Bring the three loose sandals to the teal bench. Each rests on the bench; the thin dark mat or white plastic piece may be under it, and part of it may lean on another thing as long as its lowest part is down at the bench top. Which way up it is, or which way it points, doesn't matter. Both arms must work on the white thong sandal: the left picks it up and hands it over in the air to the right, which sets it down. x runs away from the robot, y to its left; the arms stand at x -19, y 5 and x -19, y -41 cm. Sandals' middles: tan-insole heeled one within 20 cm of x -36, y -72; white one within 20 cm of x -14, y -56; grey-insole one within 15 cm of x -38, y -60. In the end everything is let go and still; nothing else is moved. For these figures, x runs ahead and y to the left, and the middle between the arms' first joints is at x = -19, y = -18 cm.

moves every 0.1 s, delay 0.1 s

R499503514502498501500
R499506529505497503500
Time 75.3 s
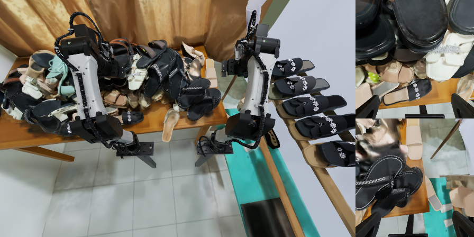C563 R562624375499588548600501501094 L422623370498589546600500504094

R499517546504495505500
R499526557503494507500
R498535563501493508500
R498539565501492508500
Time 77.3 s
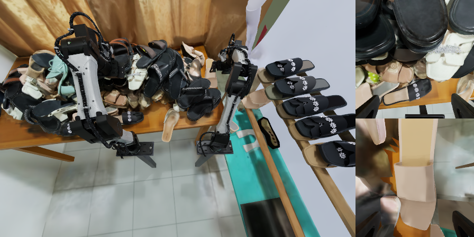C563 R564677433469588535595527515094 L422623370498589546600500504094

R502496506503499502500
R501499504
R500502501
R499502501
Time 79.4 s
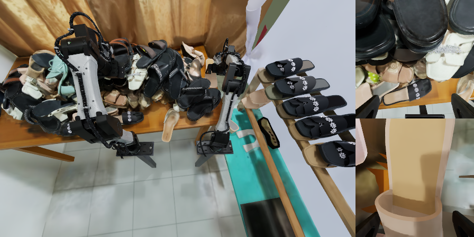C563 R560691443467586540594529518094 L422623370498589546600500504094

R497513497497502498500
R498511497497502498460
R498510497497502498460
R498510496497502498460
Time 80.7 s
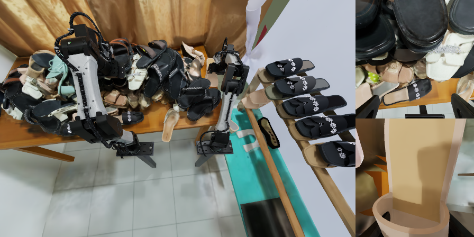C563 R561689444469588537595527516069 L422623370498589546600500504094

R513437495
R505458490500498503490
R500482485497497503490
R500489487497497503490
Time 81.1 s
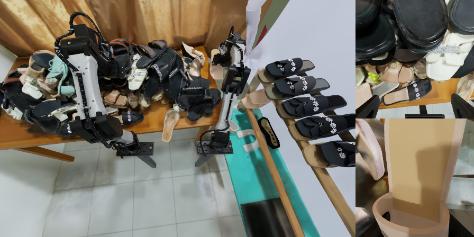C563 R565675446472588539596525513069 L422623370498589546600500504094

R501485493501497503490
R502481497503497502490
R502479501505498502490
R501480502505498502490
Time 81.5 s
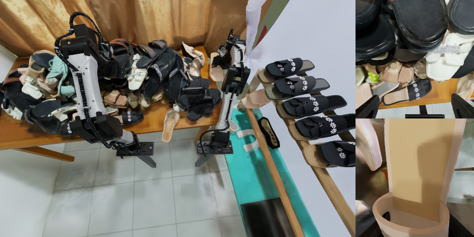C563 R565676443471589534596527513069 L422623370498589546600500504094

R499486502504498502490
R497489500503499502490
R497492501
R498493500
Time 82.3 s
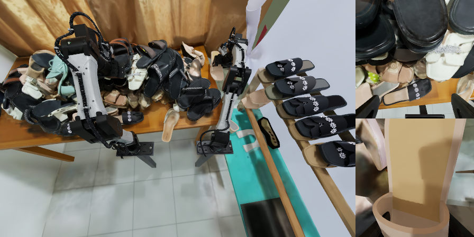C563 R565674443468588535595529515069 L422623370498589546600500504094

R501494502
R501496503
R501499503
R500502502
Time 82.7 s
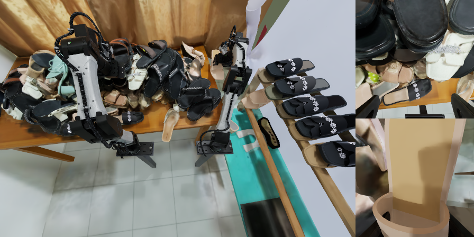C563 R565672443468587537595528515069 L422623370498589546600500504094

R500502502
R500502502
R500502501
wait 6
R503497494497506501490
R506492488495512502490
R509482474492521504490
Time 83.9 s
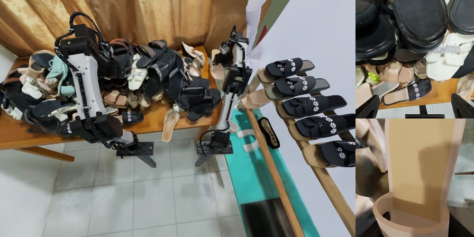C563 R565672443468587538595529513069 L422623370498589546600500504094

R512471461490527504490
R514457447491534504490
R514450440493539503490
R507458430492543504490
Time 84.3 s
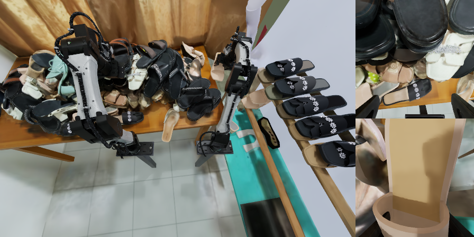C563 R566665431472589535593534487069 L422623370498589546600500504094

R501468428492545504490
R493483421490547504490
R488493416489549504490
R484499413489546504490
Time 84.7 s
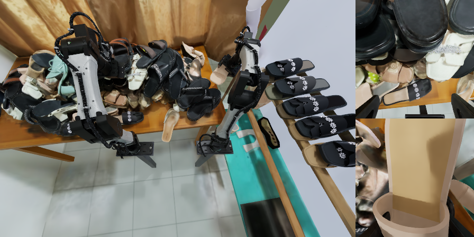C563 R564652406483591538577536447069 L422623370498589546600500504094

R482501412491543504490
R489506414491542504490
R496512413489542504490
R505518411487542505490
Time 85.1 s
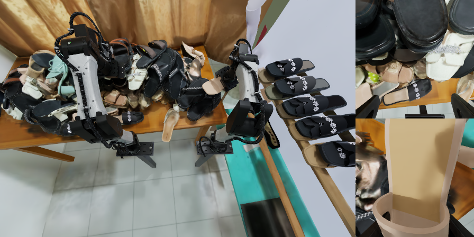C563 R556649379491591539548539421069 L422623370498589546600500504094

R510522407486541505490
R519525409486538504490
R527526413487537503490
R534527424486536501490
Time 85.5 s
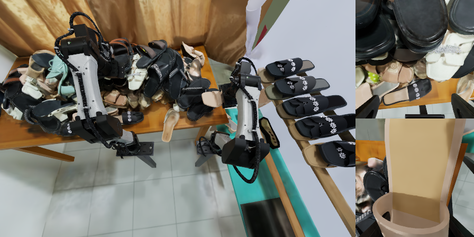C563 R558651355498592539512539409069 L422623370498589546600500504094

R535527432486534501490
R533524440485531501490
R530521445485528501490
R526518448486523501490
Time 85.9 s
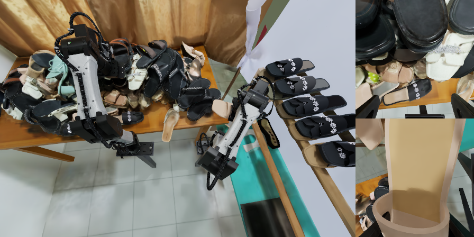C563 R571654337513593535472537411069 L422623370498589546600500504094

R524517449486520501490
R521515449487519501490
R518514450488517501490
R517514450489515499490
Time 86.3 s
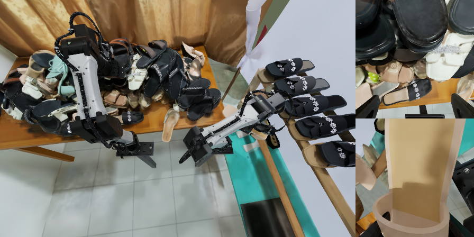C563 R582655323526594524447535423069 L422623370498589546600500504094

R516514449490514498490
R518515448490513496490
R522514447490512494490
R522520443489512494490
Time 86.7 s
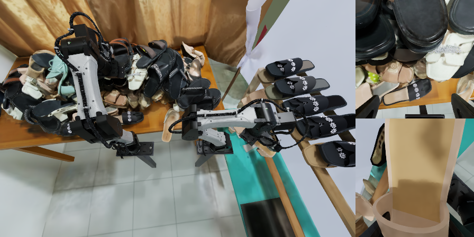C563 R589657307535593509430533437069 L422623370498589546600500504094

R521525440489512494490
R518532438489511497490
R517534438490509498490
R516536441490507499490
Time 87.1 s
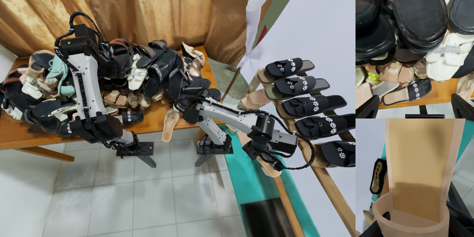C563 R594664288541591494419533451069 L422623370498589546600500504094

R514538442491506499490
R513537446491504499490
R512536447491504499490
R513535449490503499490
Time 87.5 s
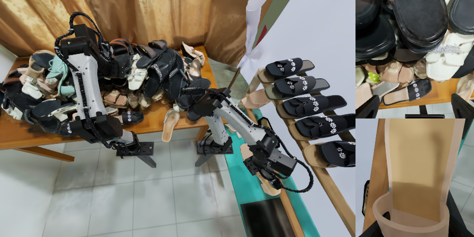C563 R597675272539591485414530460069 L422623370498589546600500504094

R513534450490503498490
R514534449489503498490
R513534448489503498490
R515536444487503497490
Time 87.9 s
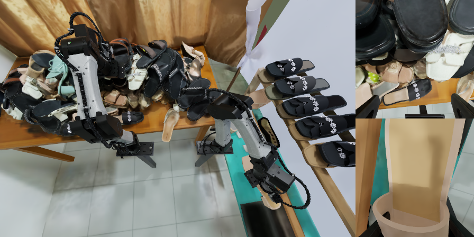C563 R600686258539590479412529463069 L422623370498589546600500504094

R516537440486503497490
R516545440488504498490
R515550441490504499490
R521548440492503499490
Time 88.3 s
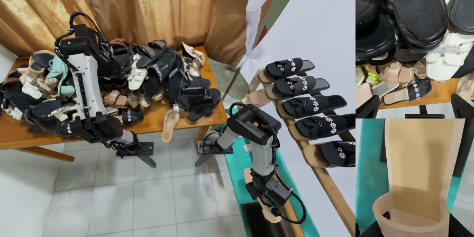C563 R605701245539588473411529466069 L422623370498589546600500504094

R529540434491502498490
R531532443490501497490
R525532459491500498490
R511533482495500501490
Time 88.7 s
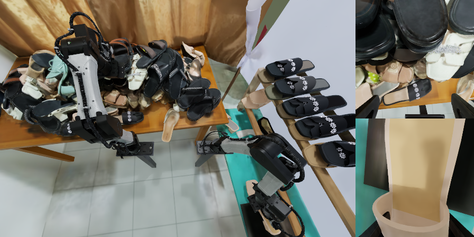C563 R613715230539587471410530468069 L422623370498589546600500504094

R503534496499500504490
R499524498499500504490
R501513496498500503490
R501507494497500502522
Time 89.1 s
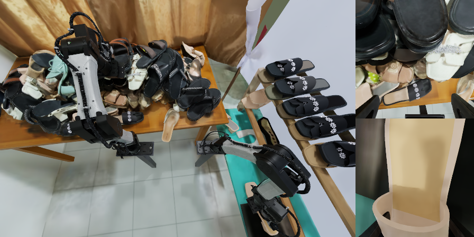C563 R614723228539587471410530468069 L422623370498589546600500504094

R500508496498500503522
R499509498499500503520
R496512502500500504500
R493514505501500505500
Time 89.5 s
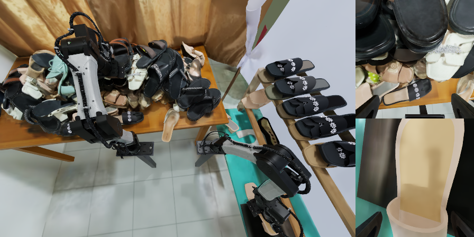C563 R616721225541585468411531466090 L422623370498589546600500504094

R492513506502500505500
R493508504501500504500
R495504503
R496503503
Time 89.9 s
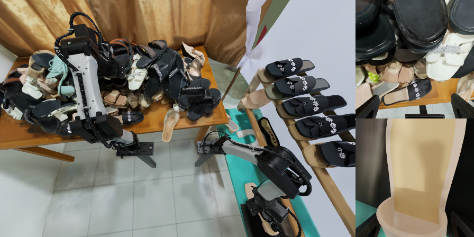C563 R615724226539587469410528467090 L422623370498589546600500504094

R497502504
R497502504
R498502504
R498502504
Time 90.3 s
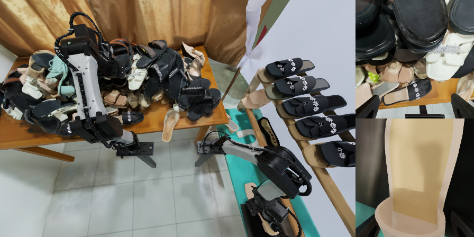C563 R615724226538587468410527467090 L422623370498589546600500504094

R498502504
R498502504
R498502504
R498502503
R498502503
R499501502
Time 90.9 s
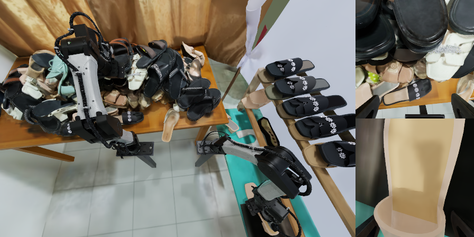C563 R615724226538587469410527467090 L422623370498589546600500504094

R499501502
hold
hold
hold
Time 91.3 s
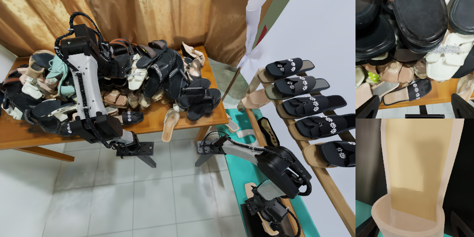C563 R614725227537588469410527467090 L422623370498589546600500504094

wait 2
R495493506
R489486513502500500500
R483475518501499500500
R482465518499498499500
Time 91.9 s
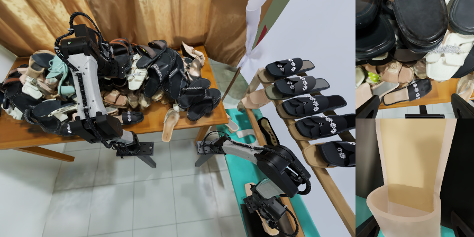C563 R612725230536589471409526467090 L422623370498589546600500504094

R475465533501495501500 L504505495499496501500
R467470548504492504500 L507509490499493502500
R463473562507491506500 L520519478498491502500
R463473570508491507500 L530523469499491502500
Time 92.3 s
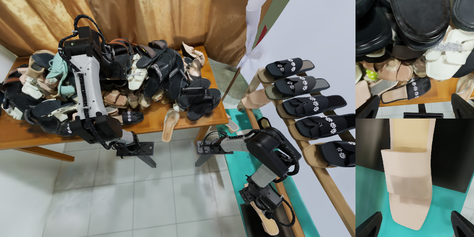C563 R603716243534590474410523463090 L424627369497590543600500506094

R470472570508490506500 L540527460499493502500
R475472571507490507500 L544531458499494501500
R477475570507490508496 L543534459499495500495
R474477570507492509500 L540536462499495499495
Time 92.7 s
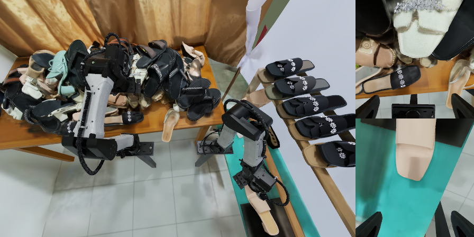C563 R595706263533592481414521453090 L440637355498592538600501503093

R478476565505494507496 L536535465501495498495
R483474560503495504500 L535533467501495498500
R491474554502496500500 L534532468502495497500
R495474548502498498500 L534531470502494496500
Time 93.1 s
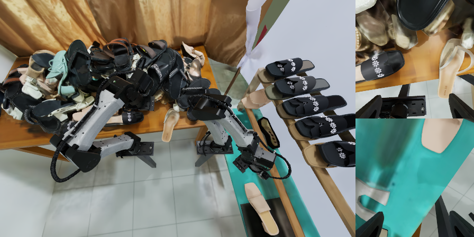C563 R594696284536592487424521439086 L455650341501594533600501496088

R499477543503500496500 L534533469502494495495
R504476539503502494500 L535533468502494494495
R507477537505505492494 L536534465501495493500
R509477536506507491494 L537536463501497493500
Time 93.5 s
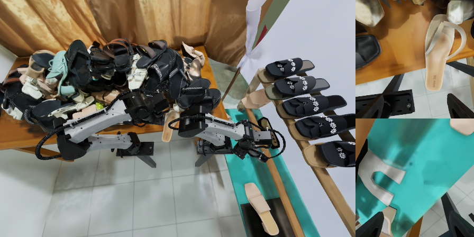C563 R593692301540592495434525429085 L468662328506595531599497489083

R509478538509510490500 L531536463501500497500
R510477540511512490500 L526536463501503501500
R510478548515514491500 L516528472502503503500
R511480555519516492500 L508522480503503504500
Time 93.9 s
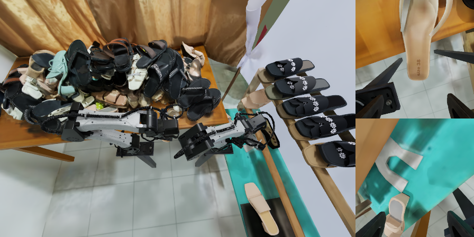C563 R592690316542591504438532428081 L479674314509596527598496480083

R506489556519514495500 L501511493504500503500
R504495556519512496500 L496506500504499502500
R502501540513510498500 L494503505504498502500
R500506526508508499500 L493503505504499503500
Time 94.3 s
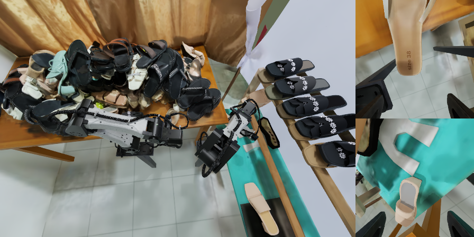C563 R588692332539591512436536432081 L482677309509596527598497478083

R504502513506507498500 L493502505504499503500
R507498506505506496500 L492502505504499503500
R508496503504505496500 L493502504503500503500
R507495502503504496500 L494502503502500503500
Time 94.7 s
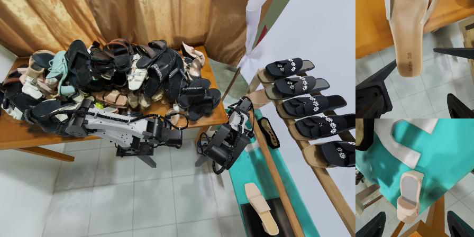C563 R587694336537592513433536435081 L482677310509595529598497479083

R507495502503504496500 L495501502
R506495501502504496500 L495500501
R506495501502503497500 L495501500
R504496501501502498500 L496500500
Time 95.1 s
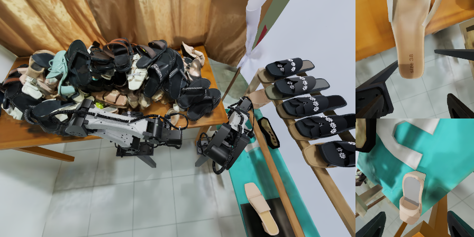C563 R588694336539591514432538437081 L481678311509595530598498479083

R503497501 L496501500
R502498501 L497500500
R501498501
R501498501
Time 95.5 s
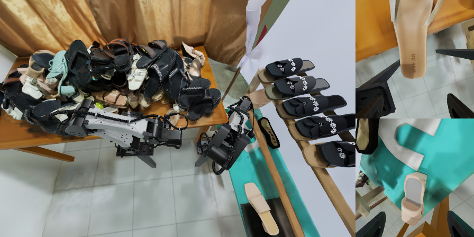C563 R589693336540591514432539438081 L480678311507595530598499479083

R501498501
hold
R500498501
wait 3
R505503511507501498500
R510506522513503497500
R510516525515503497500
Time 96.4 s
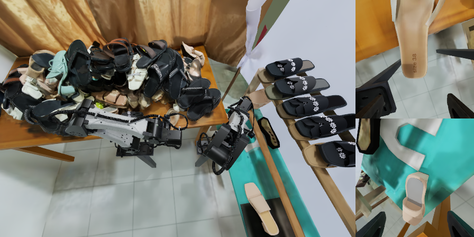C563 R590693338542589516432543440081 L480678311507595530598500479083

R506527521513502500500
R504533515511500503500
R507530514512500502500
R510526513513500502500 L509509502500499496500
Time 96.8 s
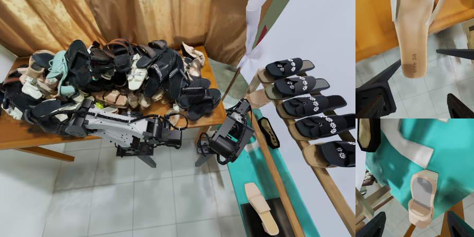C563 R592700341543588522431547446081 L480678311507595530598500479083

R511523513513498501500 L518517505500498492500
R513520509511498500500 L517525508500498493500
R513519505510498500500 L516526510500497494500
R511517504508499500500 L514523510500498495500
